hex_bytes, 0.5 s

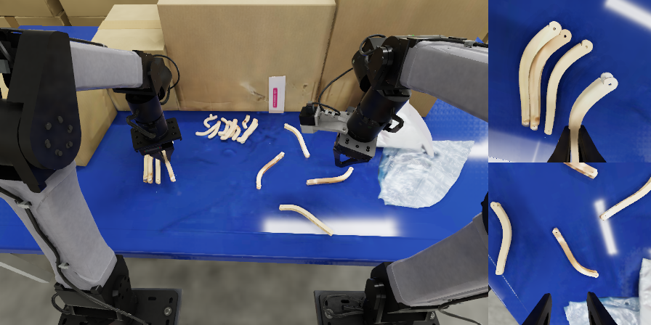R 205 448 357, -10 99 11, 37 -7 93, 36. L -196 518 408, 0 100 0, 94 0 35, 9. Camera 562, 0 80 60, 100 1 0

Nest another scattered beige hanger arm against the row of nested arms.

86B7EF9C38A17675389BE85680C9097EF7F693DFFF
